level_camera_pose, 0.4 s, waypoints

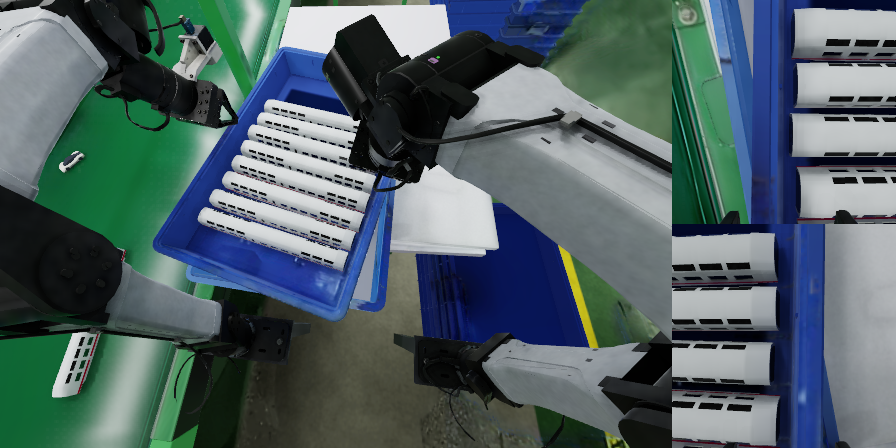R 65 354 260, 8 88 47, 94 9 -32, 45. L -244 357 376, 23 88 42, 94 -8 -34, 44. Camera 536, -5 93 37, 100 6 0
R516588315508588547594509468045 L439589344523588542594492466044

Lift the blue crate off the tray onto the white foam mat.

R517600315510588546594507466044 L439600343523588541593492465044
